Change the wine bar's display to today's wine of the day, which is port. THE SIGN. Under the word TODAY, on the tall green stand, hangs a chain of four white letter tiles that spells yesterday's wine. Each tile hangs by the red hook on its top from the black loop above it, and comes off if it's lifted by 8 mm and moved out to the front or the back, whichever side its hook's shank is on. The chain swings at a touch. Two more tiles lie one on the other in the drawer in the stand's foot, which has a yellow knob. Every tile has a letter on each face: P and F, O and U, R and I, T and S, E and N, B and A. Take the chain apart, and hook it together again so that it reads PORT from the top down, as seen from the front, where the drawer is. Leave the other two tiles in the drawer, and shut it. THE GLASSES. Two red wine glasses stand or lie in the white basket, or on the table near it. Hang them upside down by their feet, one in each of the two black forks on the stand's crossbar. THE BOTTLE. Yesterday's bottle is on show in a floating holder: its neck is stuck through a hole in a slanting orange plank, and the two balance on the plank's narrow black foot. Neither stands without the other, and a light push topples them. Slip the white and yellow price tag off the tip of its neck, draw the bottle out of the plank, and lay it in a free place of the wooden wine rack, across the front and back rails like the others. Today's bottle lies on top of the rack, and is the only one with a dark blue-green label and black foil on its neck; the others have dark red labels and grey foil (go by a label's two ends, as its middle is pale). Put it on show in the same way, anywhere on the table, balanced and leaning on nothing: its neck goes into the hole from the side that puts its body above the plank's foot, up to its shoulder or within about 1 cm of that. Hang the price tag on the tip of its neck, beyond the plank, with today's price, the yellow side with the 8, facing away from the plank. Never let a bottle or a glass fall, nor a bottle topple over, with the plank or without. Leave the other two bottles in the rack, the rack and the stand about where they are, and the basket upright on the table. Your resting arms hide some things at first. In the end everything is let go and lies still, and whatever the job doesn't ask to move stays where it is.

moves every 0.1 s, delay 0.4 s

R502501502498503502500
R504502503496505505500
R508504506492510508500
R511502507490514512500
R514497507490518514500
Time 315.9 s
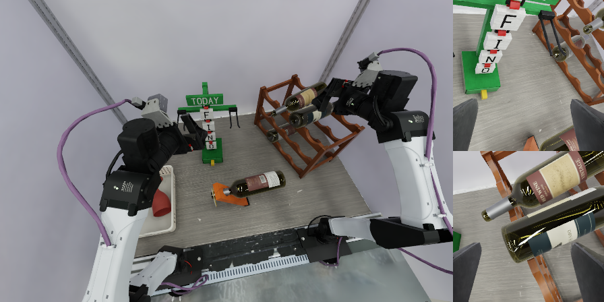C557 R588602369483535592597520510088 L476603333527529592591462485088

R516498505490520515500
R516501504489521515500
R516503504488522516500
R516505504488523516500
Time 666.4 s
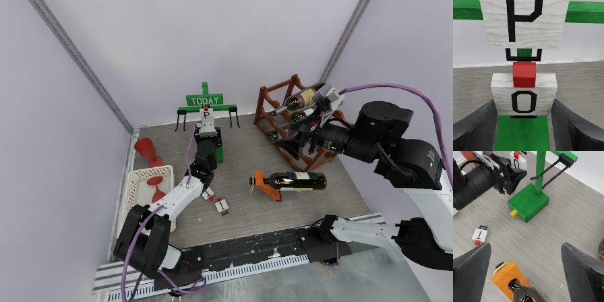C557 R542594326426526562564500577069 L482640368492500600600500508049

hold
L500499502
L499500502500500500490
L499500503
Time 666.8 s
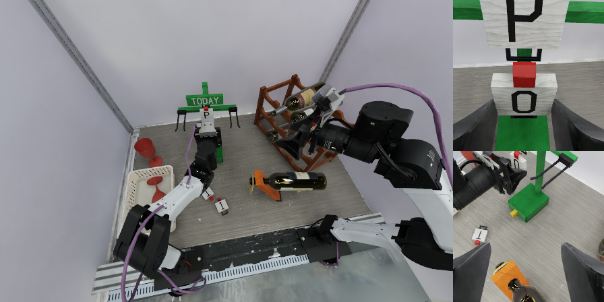C557 R542594326426526562564500577069 L482640368492500600600500508049

L500501503499500500504
L500501503
L501502503
L501505503499500501490
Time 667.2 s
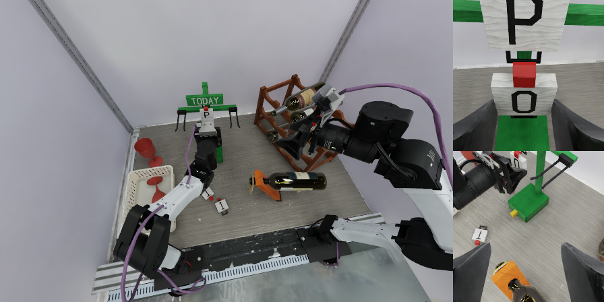C557 R542594326426526562564500577069 L482640368492499600600500508049

L500507503
L500507503498500501504
L500507504
L501507504
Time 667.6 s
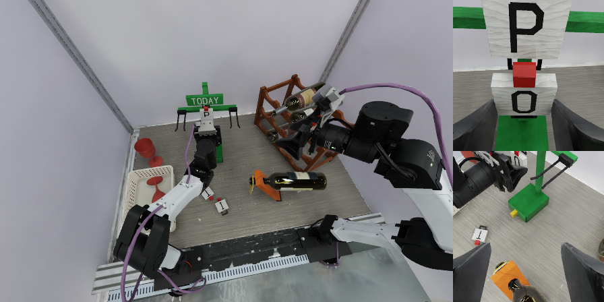C557 R542594326426526562564500577069 L482638369492498600600499508049

L501508504498500501490
L501509503
L501509503498500501504
L501509504
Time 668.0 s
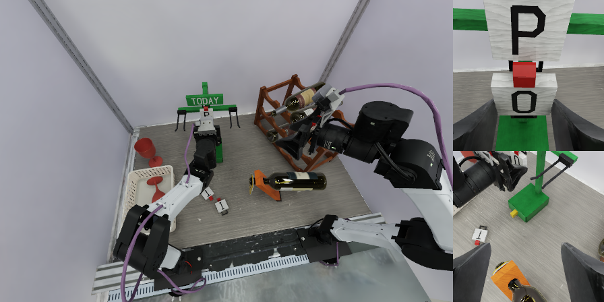C557 R542594326426526562564500577069 L482638369492497600600499508049

L501509504
L501508504498500501490
L501505503
L501503503499501501504
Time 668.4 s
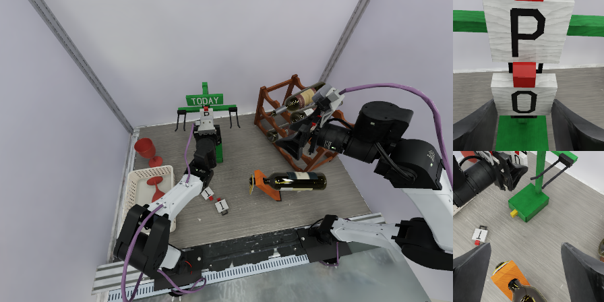C557 R542594326426526562564500577069 L482638369492498600600499508049

L500504503
L500506503
L500506503499500501490
L501506503
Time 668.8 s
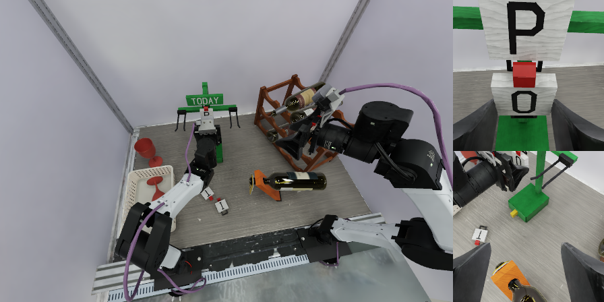C557 R542594326426526562564500577069 L482639370492498600600499508049

L501505503499500501504
L501504503
L501503503
L501503503499500500490
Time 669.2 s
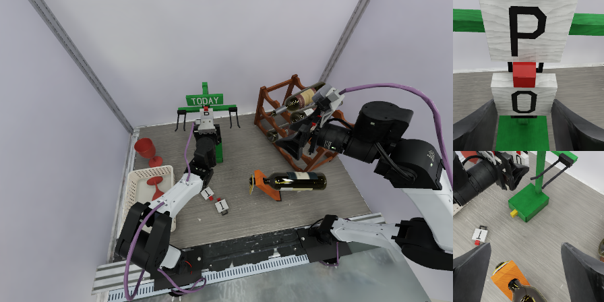C557 R542594326426526562564500577069 L482639371492499600600500508049

L500504503
L500503502499500500504
L500503502
L501502502
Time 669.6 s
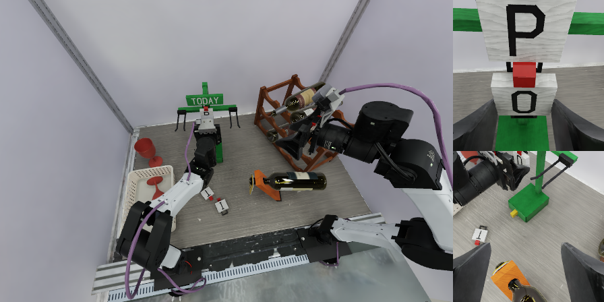C557 R542594326426526562564500577069 L482639371492499600600500508049

L501501502500500500490
hold
L500501501500500500504
hold
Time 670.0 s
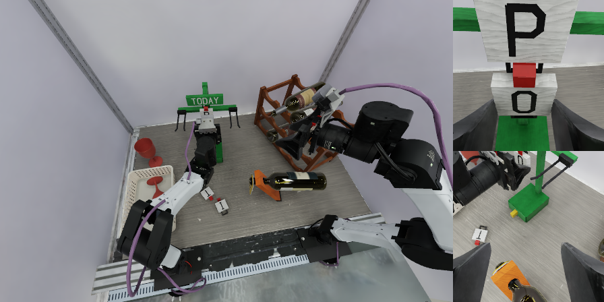C557 R542594326426526562564500577069 L482640372492499600600500508049

hold
L500499500500500500490
hold
L499499500500500500504
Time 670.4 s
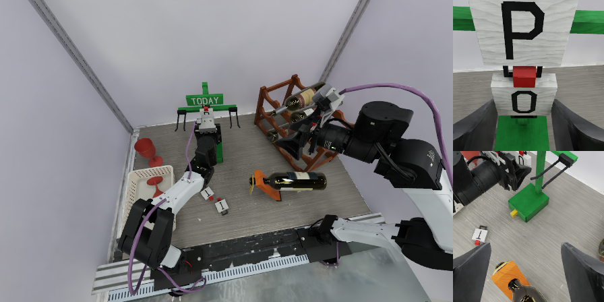C557 R542594326426526562564500577069 L482640372492499600600500508049

hold
hold
L500500500500500500490
hold
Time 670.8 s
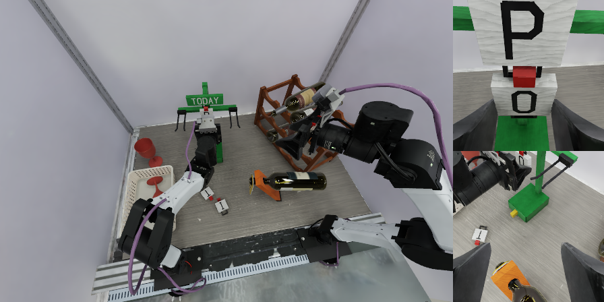C557 R542594326426526562564500577069 L482640372492499600600500508049

L501500500500500500504
L500502500
L500504501
L500506501500500500490
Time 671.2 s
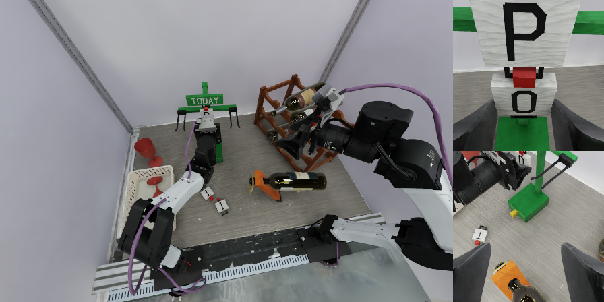C557 R542594326426526562564500577069 L482640373492499600600500508049

L500508501
L500507501500500500504
L499504500
L499503500501500500524
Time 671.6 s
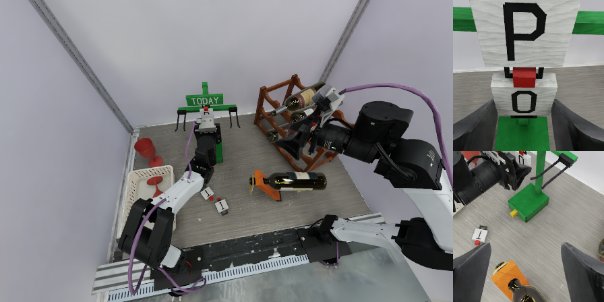C557 R542594326426526562564500577069 L482640373492499600600500508049

L499503500501500500523
L499503500501500500519
L499504499
L499506499
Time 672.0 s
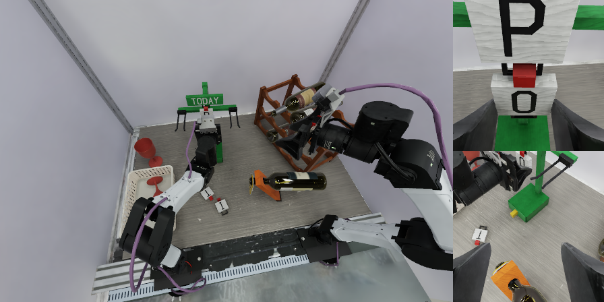C557 R542594326426526562564500577069 L482641373492500600600500508053

L499507499
L499508498
L500508488
L501506477
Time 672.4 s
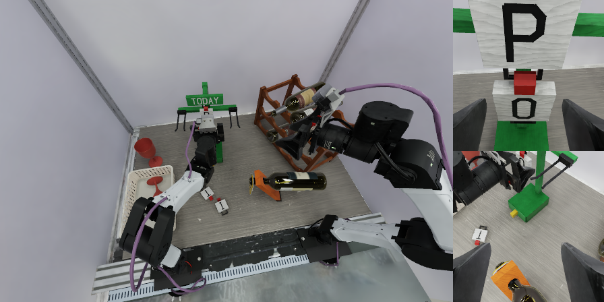C557 R542594326426526562564500577069 L482640373492498600600499508072

L502500467499501500500
L503486459
R491509501497500498500 L499470454503506498500
R483517501493501497500 L494468452502511499500
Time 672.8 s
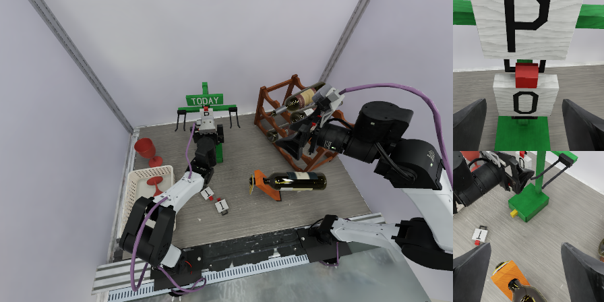C557 R542594326426526562564500577069 L481645372492501600600501508072

R482518501492501497500 L492478463500510500500
R475526500489502496500 L492486469498512501500
R473530499487504495500 L494495473495514502500
R469533497485505495500 L493500469493517503500
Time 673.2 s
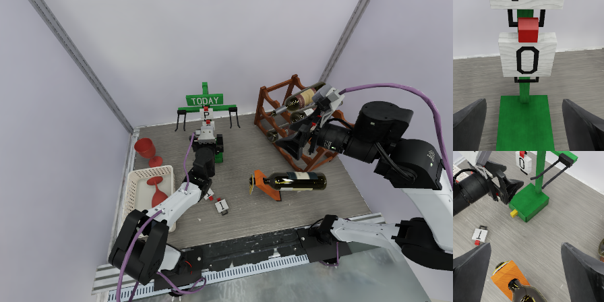C557 R541595326426527562564500577069 L481642359497500600600501503072

R477526498488505496500 L497498474494514502500
R479526498488506496500 L499494473496515502500
R479524496488507497500 L501497473495516502500
R473527494487507497500 L497500469494518503500
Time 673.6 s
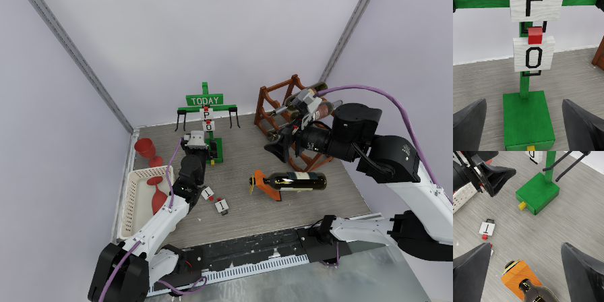C557 R532603325427537558564505577069 L477638351507500600600501493072

R476524495489506497500 L498499473495514502500
R477529495488507496500 L501498471495516502500
R478528493488508496500 L503500469494517502500
R474530491488508496500 L499501466493518503500
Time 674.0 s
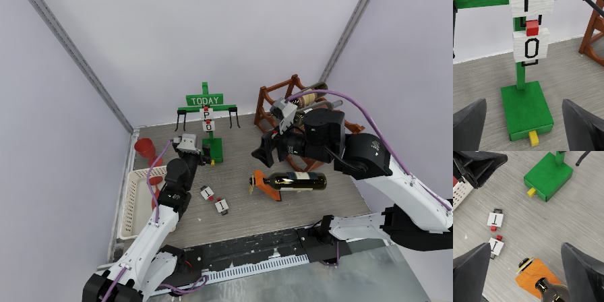C557 R524611324431547555566511574069 L474634345519502598598501481072

R479525492490506496500 L500498471495515502500
R480529492490507496500 L504497470496516502500
R481529491490508496500 L506496470497516502500
R477532489489508496500 L502493467497516502500
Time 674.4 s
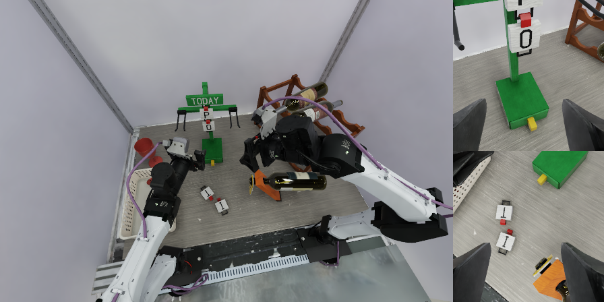C557 R516620322436556552570516570069 L471632338530504595595500470072

R480527490491507496500 L503490472499513502500
R482530490491507495500 L505490474499513502500
R483531489491508495500 L507489477499513502500
R481534486490508495500 L505487476499512502500
